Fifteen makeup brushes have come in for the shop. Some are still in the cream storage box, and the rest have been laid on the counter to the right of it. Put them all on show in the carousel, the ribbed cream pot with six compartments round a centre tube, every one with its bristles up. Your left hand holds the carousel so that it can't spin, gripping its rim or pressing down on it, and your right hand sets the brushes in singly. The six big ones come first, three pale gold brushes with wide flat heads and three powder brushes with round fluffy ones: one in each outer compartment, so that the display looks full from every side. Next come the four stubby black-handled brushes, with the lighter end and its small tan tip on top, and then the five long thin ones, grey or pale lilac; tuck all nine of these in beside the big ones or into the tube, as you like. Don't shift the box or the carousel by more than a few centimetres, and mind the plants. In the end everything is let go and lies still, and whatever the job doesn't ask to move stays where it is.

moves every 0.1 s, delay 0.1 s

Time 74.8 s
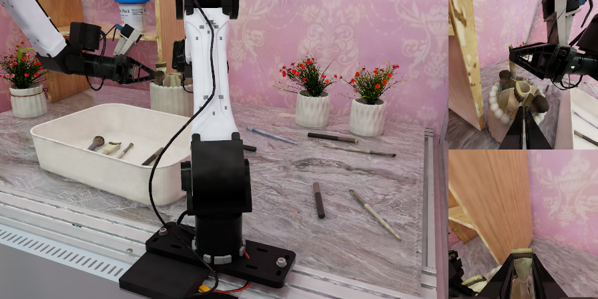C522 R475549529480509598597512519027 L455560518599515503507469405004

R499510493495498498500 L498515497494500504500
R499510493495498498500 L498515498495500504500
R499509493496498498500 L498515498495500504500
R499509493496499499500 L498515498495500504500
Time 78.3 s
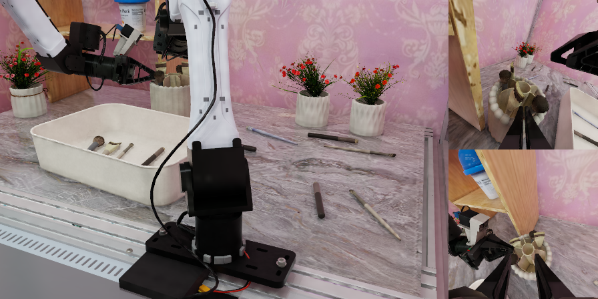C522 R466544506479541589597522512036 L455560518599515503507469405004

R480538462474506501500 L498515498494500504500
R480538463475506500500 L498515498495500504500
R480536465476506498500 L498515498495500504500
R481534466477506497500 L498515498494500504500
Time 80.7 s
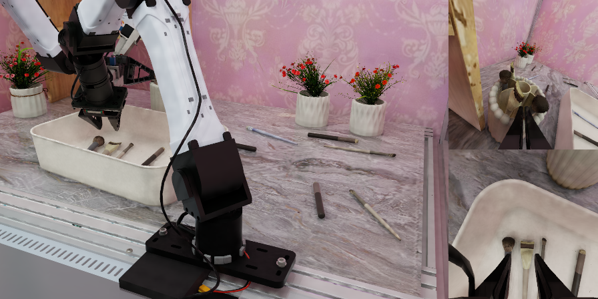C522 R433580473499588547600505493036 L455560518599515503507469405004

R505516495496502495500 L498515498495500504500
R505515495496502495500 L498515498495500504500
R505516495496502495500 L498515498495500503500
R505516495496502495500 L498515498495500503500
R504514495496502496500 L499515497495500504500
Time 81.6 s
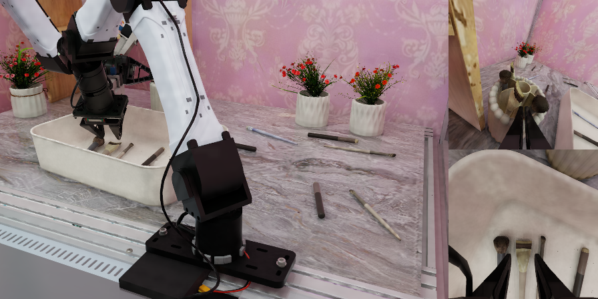C522 R435584472503590544600501491036 L455560518599515503507469405004

L498515498495500504500
L498515498495500504500
L498515498495500503500
R500506500501501500500 L498515497494500504500
R500510501501502500500 L498515498494500504500
R500516501 L498515498495500504500
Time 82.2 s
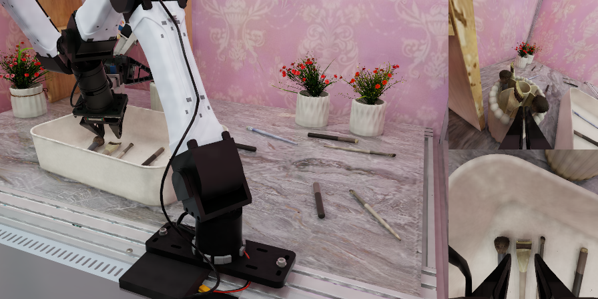C522 R435584472504590544600500490036 L455560518599515503507469405004

R501520500500503500500 L498515498495500504500
R502520499 L498515498495500503500
R502518498 L499515498494500504500
R502513498 L498515498495500504500
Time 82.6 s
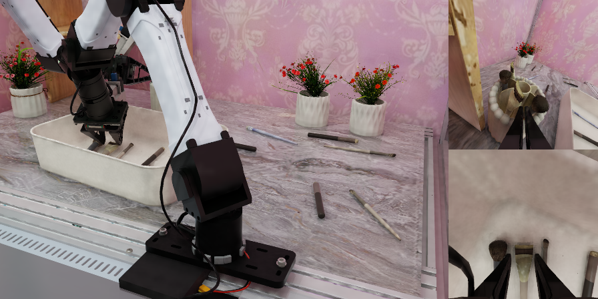C522 R435589473505590543599500488036 L455560518599515503507469405004

R501509499 L498515498495500504500
R501506499 L498515498494500504500
R501506499 L498515498494500504500
R502506498 L498515498495500504500
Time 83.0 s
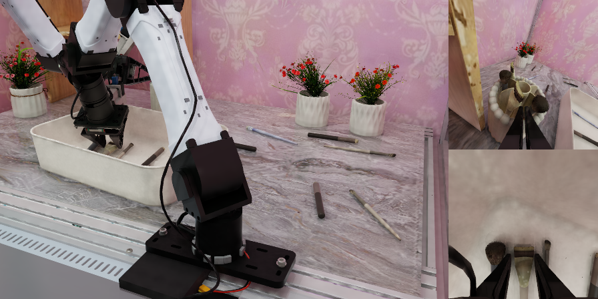C522 R434590473505590544599501488036 L455560518599515503507469405004

R502506498 L498515498495500503500
R502505498 L498515497494500504500
R502504498 L498515498495500504500
R501504498499500500482 L498515498495500504500
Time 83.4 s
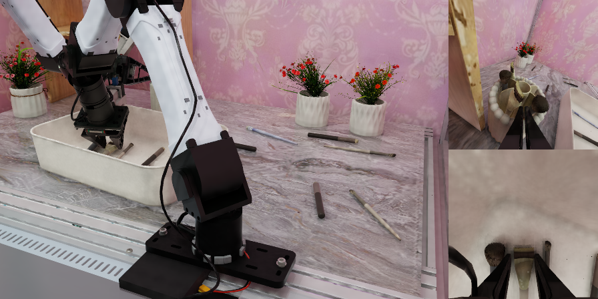C522 R435591473505589545599501487036 L455560518599515503507469405004

R501504497498500500482 L498515497495500504500
R502504496498500500491 L498515498494500504500
R501504496498500500492 L498515498495500504500
R502504496498500500492 L498515498494500504500
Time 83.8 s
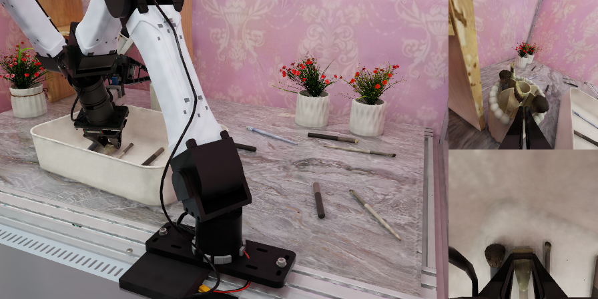C522 R435591473505589546599501487027 L455560518599515503507469405004

R502504496498500500492 L498515498494500504500
R504486495497497500490 L498515497495500503500
R506469495496495499490 L498515498495500504500
R513449502497491501490 L498515498495500504500
R518429512500488503490 L499515497495500504500
R513432518505491505490 L499515497494500503500
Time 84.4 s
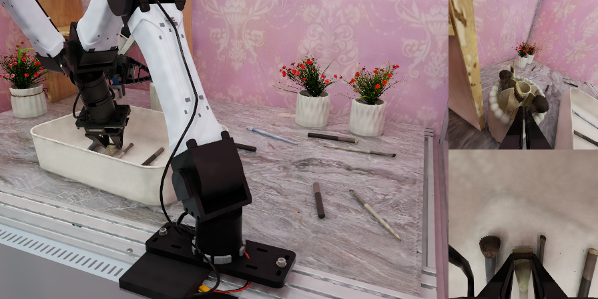C522 R437588471505592540600498491026 L455560518599515503507469405004

R516426527508490506490 L498515498494500504500
R521429528509488505490 L498515498495500504500
R528426532509487505490 L498515498495500504500
R522437526509490504490 L499515497495500504500
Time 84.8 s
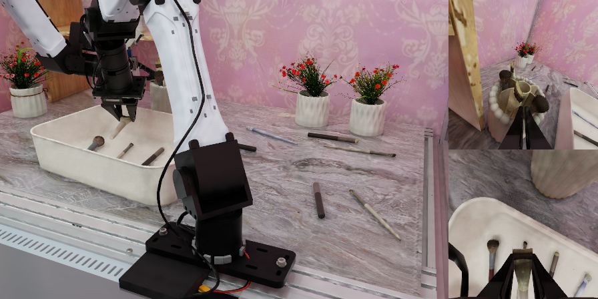C522 R447572479498591542600503498026 L455560518599515503507469405004

R523433527511489504490 L498515498494500504500
R525433527512487503490 L498515498494500504500
R531426533514486503490 L499515498495500504500
R524435527514489502490 L498515498495500504500
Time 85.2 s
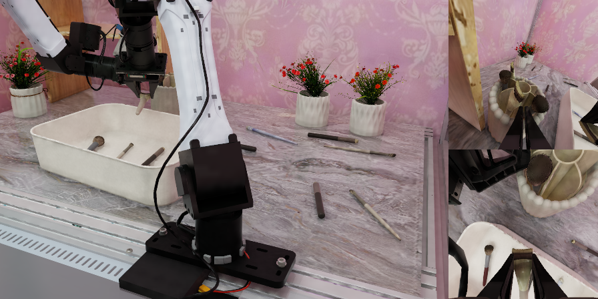C522 R457561488493588546600505505026 L455560518599515503507469405004

R526433527515489501490 L498515498495500504500
R528432527516487500490 L498515498495500504500
R531429532517487500490 L498515498494500504500
R537431535518488499490 L498515498495500504500
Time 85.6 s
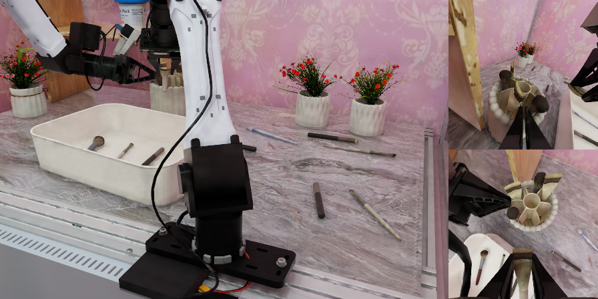C522 R467548497489583555599505512026 L455560518599515503507469405004

R528447527515490498490 L498515498495500503500
R514465517510491498490 L498515498495500503500
R505479511506492498490 L499515498495500504500
R501481509505493499490 L498515497495500504500
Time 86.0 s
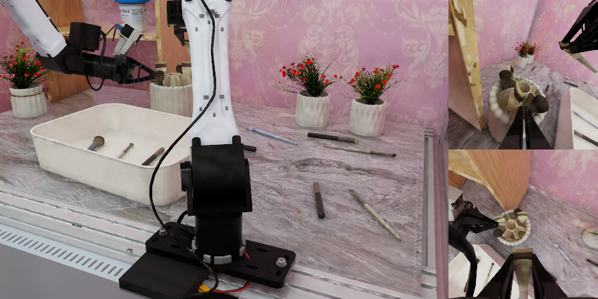C522 R477538503488578561599502516026 L455560518599515503507469405004

R502477510507494499490 L498515498495500503500
R504474510508495499490 L498515498495500504500
R504474509508496500490 L498515498495500504500
R505475510508497500490 L499515497495500503500
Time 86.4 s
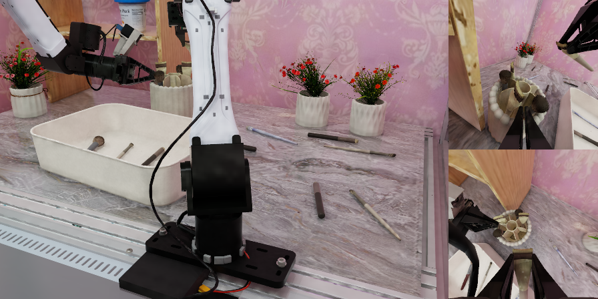C522 R478538505487578562598501519026 L455560518599515503507469405004

R505476510508497500490 L498515497494500504500
R503477509507497500490 L498515498495500504500
R501477508507497500490 L498515498495500504500
R500477507507497500490 L498515498495500504500
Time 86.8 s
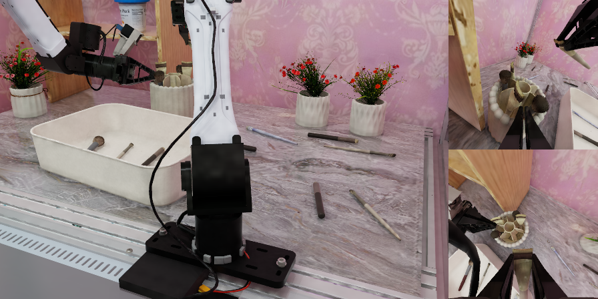C522 R479537506487577562598501519026 L455560518599515503507469405004

R499478506507498500490 L498515498494500504500
R499478506507498500490 L498515497494500504500
R499478506507498500490 L498515498495500504500
R499479505506498500490 L498515498495500504500
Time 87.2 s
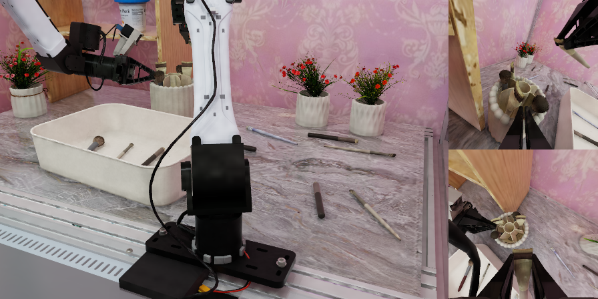C522 R479536506487577563598501520026 L455560518599515503507469405004

R500484504505498500490 L498515498494500504500
R500489502503499500490 L499515497495500503500
R501495501 L498515498495500503500
R500495500 L498515498495500504500
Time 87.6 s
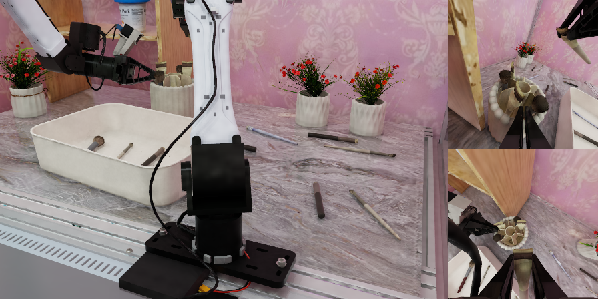C522 R479533507486574565598500522026 L455560518599515503507469405004

R500496500 L498515498495500504500
R500497500 L498515498495500504500
R500497500 L498515498495500504500
R500497500 L498515498494500504500
R500497500 L499515497494500504500
R500497500 L499515498495500504500
R500498500 L498515498495500504500
L498515497495500504500
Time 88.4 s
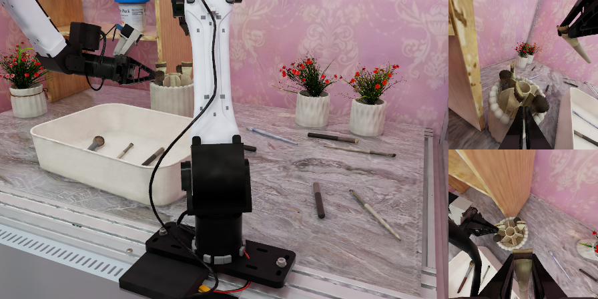C522 R479532507486574566598500522026 L455560518599515503507469405004

L499515497495500504500
L499515497495500503500
R499492508508502503509 L498515498494500504500
R498484517516503506500 L498515498495500504500
R497482522522504508500 L499515497495500504500
R496479525526504510500 L499515497495500504500
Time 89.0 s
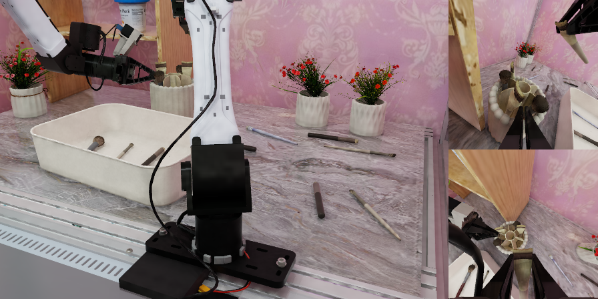C522 R479531510485567573598500520027 L455560518599515503507469405004

R496477527529504512500 L498515498494500504500
R495475528530504513500 L498515498495500503500
R496474529531504513500 L499515497494500504500
R496471528532503513500 L499515498495500504500
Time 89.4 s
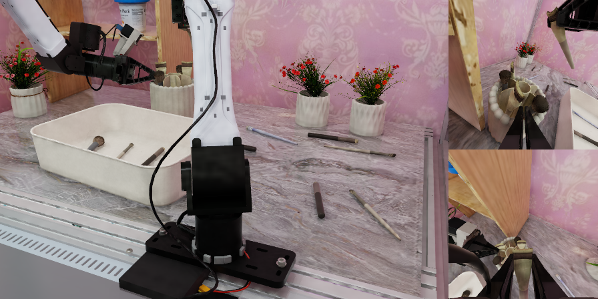C522 R478530516483550585598504518027 L455560518599515503507469405004

R496471526532503514500 L498515498495500504500
R496474525532502514500 L498515498495500503500
R496482526530501514500 L498515498494500504500
R495495527527500513500 L499515498495500504500
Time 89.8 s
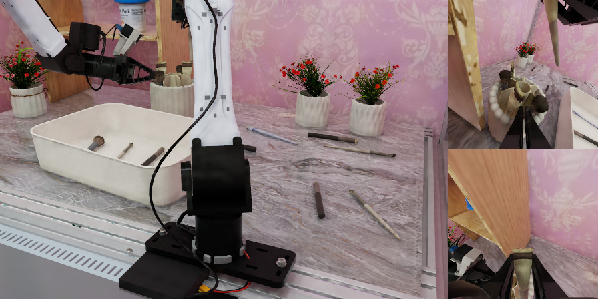C522 R477520524481515597598511518027 L455560518599515503507469405004

R495511524520500511500 L498515498495500504500
R495520520514499509500 L498515498494500504500
R496523509509499506500 L498515498494500504500
R496524501505499504500 L498515498495500504500
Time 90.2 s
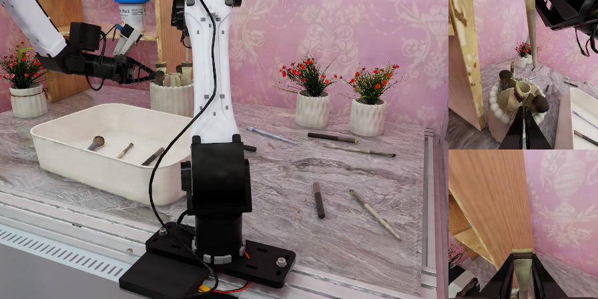C522 R476522531480498598597515520027 L455560518599515503507469405004

R496527494502500503500 L499515498495500503500
R496532492 L499515497494500504500
R497540490 L498515498495500504500
R498543489499500502500 L498515498495500504500
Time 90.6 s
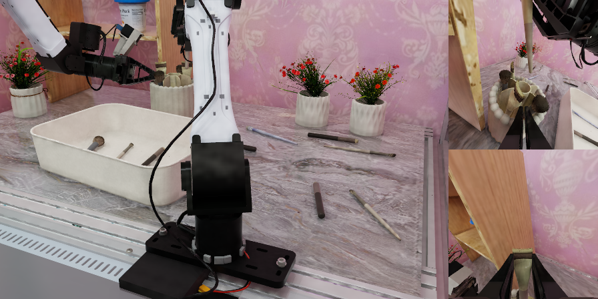C522 R476527528480494598597515521027 L455560518599515503507469405004

R497548487497500501500 L498515498494500504500
R496552486495499501500 L499515498495500504500
R496543490495499501500 L499515497495500504500
R496544490491499500500 L498515498495500504500
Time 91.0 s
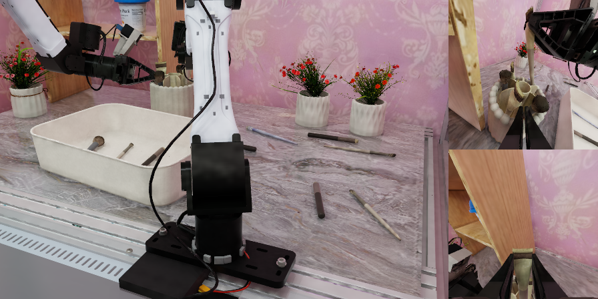C522 R476535524480493598596516521027 L455560518599515503507469405004

R498547489488499499500 L498515498494500504500
R499547488487499499500 L498515498494500504500
R500543488487499498500 L498515498495500503500
R500536488488499498500 L499515497495500504500
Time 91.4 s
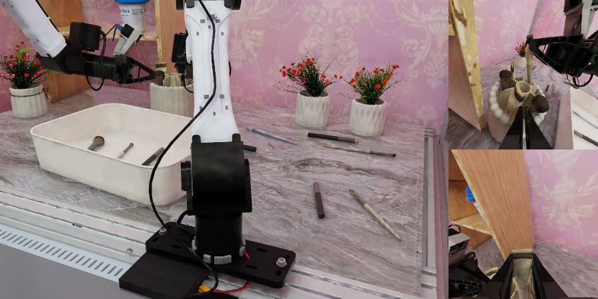C522 R476543522479501598596517521027 L455560518599515503507469405004

R500531488488499498500 L498515498495500504500
R500526489490499498500 L498515498495500504500
R500521489491499498500 L498515498495500503500
R500517490493499499500 L499515497495500503500
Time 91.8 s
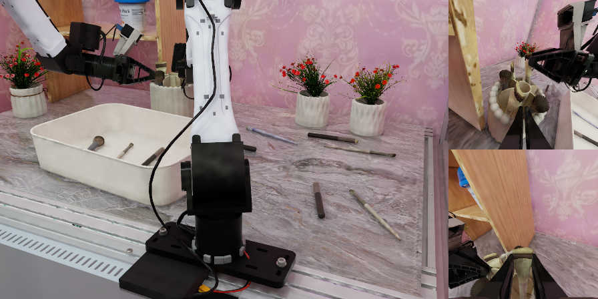C522 R475549520478508597596517521027 L455560518599515503507469405004

R500518489492499499500 L498515497495500504500
R501520489492499499500 L499515497495500504500
R501519489492499499500 L498515497495500504500
R501517491494499499500 L498515498495500503500
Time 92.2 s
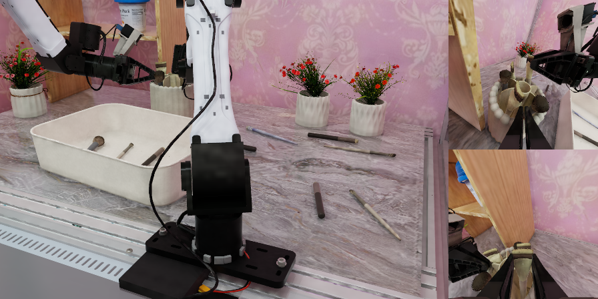C522 R476550518477511597596518521027 L455560518599515503507469405004

R501515492494499499500 L498515497494500504500
R500513493495500499500 L498515498495500504500
R500512494496500499500 L498515497495500504500
R500511494496500499500 L498515498494500504500
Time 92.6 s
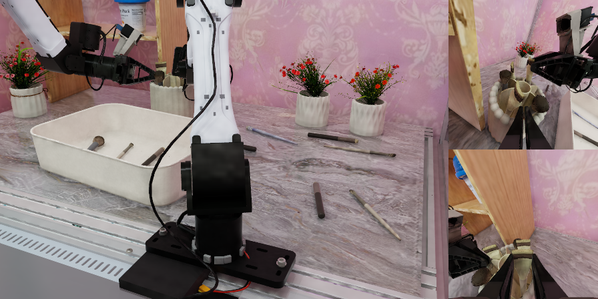C522 R476552518477513596596518521027 L455560518599515503507469405004

R500510494496500499500 L499515497494500504500
R500509495497500499500 L499515497494500504500
R500506497 L499515497495500503500
R500504498 L498515498495500504500
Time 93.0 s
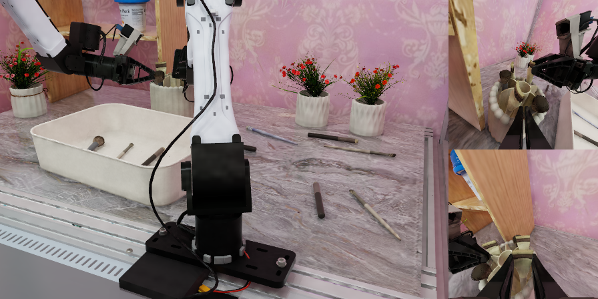C522 R476553517477515596596518520027 L455560518599515503507469405004

L498515497495500504500
L498515498495500503500
L498515497494500503500
L498515498495500504500
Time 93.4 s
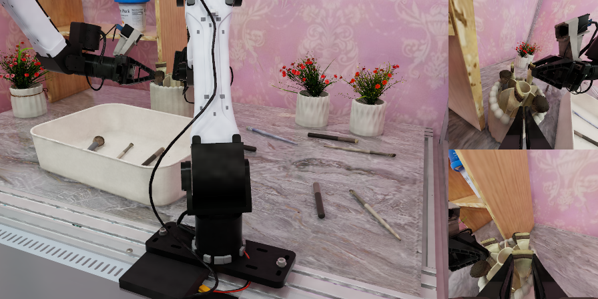C522 R476554516477516596596517520027 L455560518599515503507469405004

R500499500500500500514 L499515497495500504500
R500499500500500500509 L499515497495500504500
L498515498495500503500
L498515497494500504500
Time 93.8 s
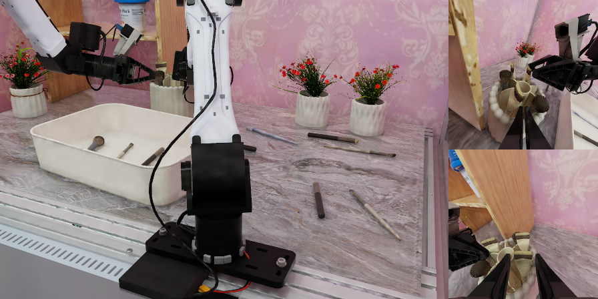C522 R476554516477516596596517520036 L455560518599515503507469405004

L499515497495500504500
L498515497495500504500
L498515498494500504500
R501488495497501501500 L498515497494500504500
R502478490493501502500 L499515497495500504500
R499472480488502504500 L498515498495500504500
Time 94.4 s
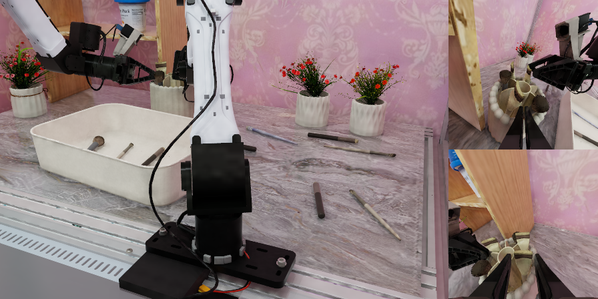C522 R476552515477519596596518520036 L455560518599515503507469405004

R495474472484503506500 L498515498495500504500
R487494467479503508500 L499515497495500504500
R479514464474503508500 L499515497495500504500
R472532465471502507500 L498515497494500504500
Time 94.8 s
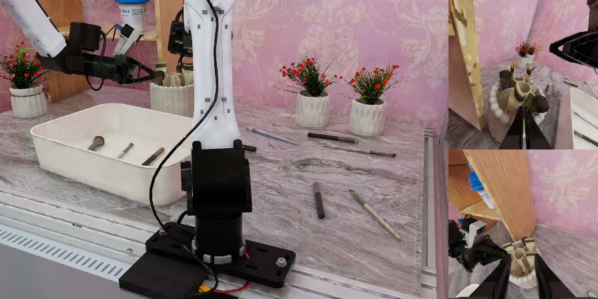C522 R473538506476526594595525517036 L455560518599515503507469405004

R472540466469503506500 L498515498494500504500
R473539468470504505500 L498515498495500504500
R473533471473505504500 L499515497495500504500
R473525474476505503494 L499515497495500504500
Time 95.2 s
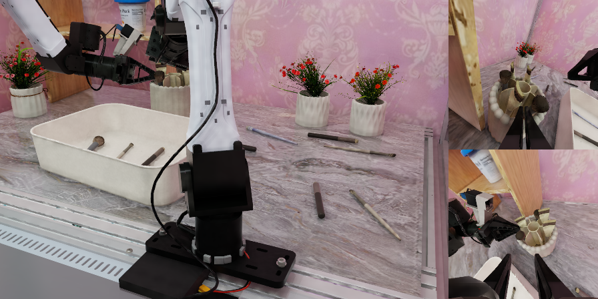C522 R463548496474548584594532511036 L455560518599515503507469405004

R472521476477505502494 L498515497495500504500
R473523477478506501500 L498515497495500503500
R473527478477506499500 L499515497494500504500
R474535478476506497500 L499515497495500504500
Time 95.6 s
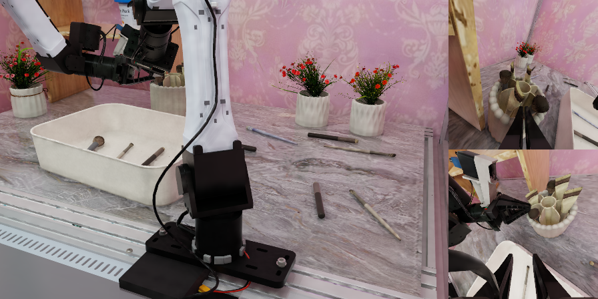C522 R451551488474565572594535503031 L455560518599515503507469405004

R474543478475506495500 L498515498495500504500
R476546477475507493500 L498515498495500504500
R476545477476507492500 L499515497494500504500
R477543478478507490500 L499515497494500504500
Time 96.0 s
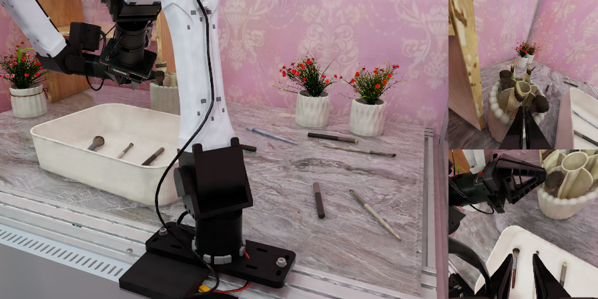C522 R442559482477577559595532496031 L455560518599515503507469405004

R478542479479508489500 L498515497495500504500
R479544479480508488500 L499515498495500504500
R482544480481508487500 L499515498494500504500
R491537483485507488500 L498515498494500504500
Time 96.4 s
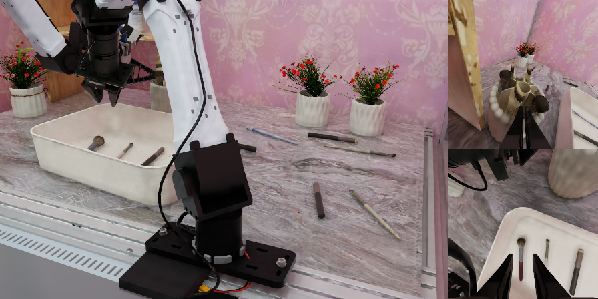C522 R432567477484588545597523489031 L455560518599515503507469405004

R495533487488507489500 L498515497495500504500
R498530490491506491500 L499515497495500504500
R495528493493505492500 L499515498495500504500
R495528493493504492500 L498515498494500504500
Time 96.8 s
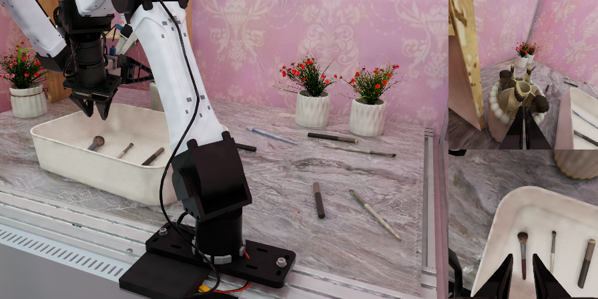C522 R427574474491592537597516484031 L455560518599515503507469405004

R496525494494504493500 L499515498495500504500
R498523496495503494500 L499515497495500504500
R501522496496503494500 L498515498494500504500
R501522497496503494500 L498515498494500504500
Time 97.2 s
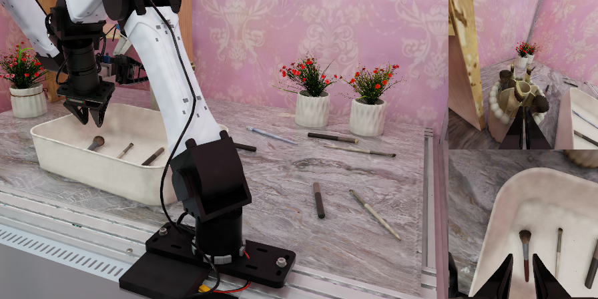C522 R425577472494594534598512482031 L455560518599515503507469405004

R500523496497502494500 L498515498495500504500
R499524496497502495500 L499515497495500503500
R500522497497502495500 L499515497494500504500
R501521498497502495500 L498515498495500504500
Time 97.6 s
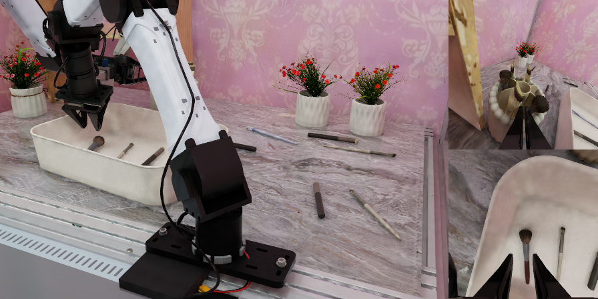C522 R424579472495594533598511483031 L455560518599515503507469405004

R502519499497502495500 L498515498495500504500
R502517499498502496500 L499515497495500503500
R502515499498502496500 L499515497494500504500
R501514499498502496500 L498515498495500504500
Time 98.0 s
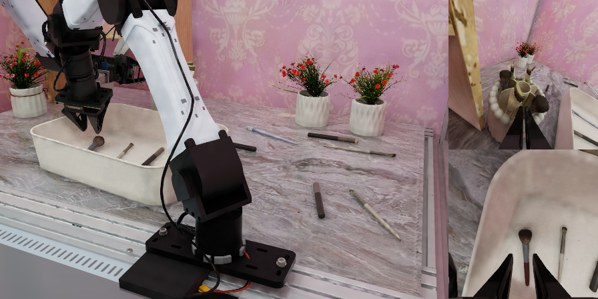C522 R424581471496595532598510482031 L455560518599515503507469405004

R501513499498502497500 L499515498495500503500
R502508498499501498500 L499515497494500504500
R502503498 L499515497495500504500
R502500499 L499515498495500504500
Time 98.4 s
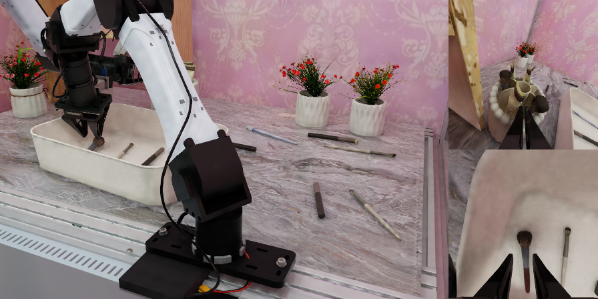C522 R424584472499595532598507481031 L455560518599515503507469405004

R502500499 L498515498495500504500
R501501498 L499515497495500503500
R501501498 L499515498494500504500
R501500498 L498515497495500504500
R501501498 L499515497495500504500
L499515498495500503500
L498515498495500504500
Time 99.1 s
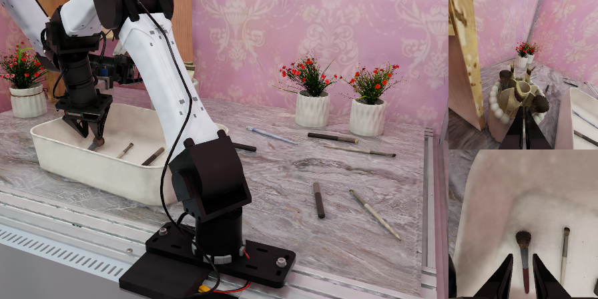C522 R425585471500595531598507481031 L455560518599515503507469405004

L499515497495500504500
R499497501 L499515497495500504500
R499498501 L498515498494500504500
R498502503502498500500 L498515498494500504500
R497506505504497500500 L499515498495500504500
R498512504505496500500 L499515497495500504500
R499515503506495500500 L499515498495500504500
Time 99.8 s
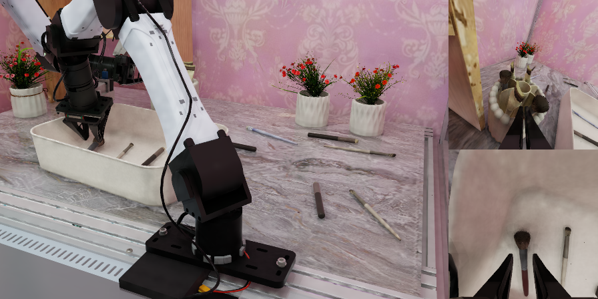C522 R425586471500595531598506481031 L455560518599515503507469405004

R499512504505495500500 L498515498494500503500
R497506506505496501500 L499515497495500503500
R496503507504497501500 L498515498495500504500
R497504504502498501500 L498515498495500504500
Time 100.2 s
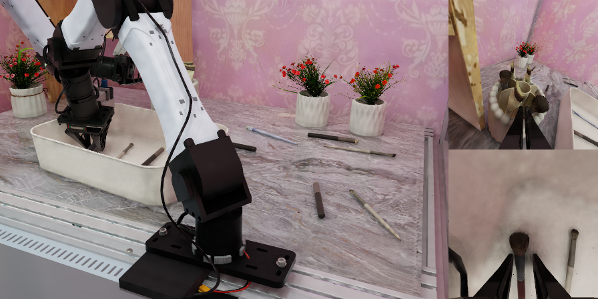C522 R425591470500594534599506484031 L455560518599515503507469405004

R498504503 L499515497495500504500
R499504502 L499515497494500504500
R499504502 L498515498494500504500
R499504502 L498515498495500504500
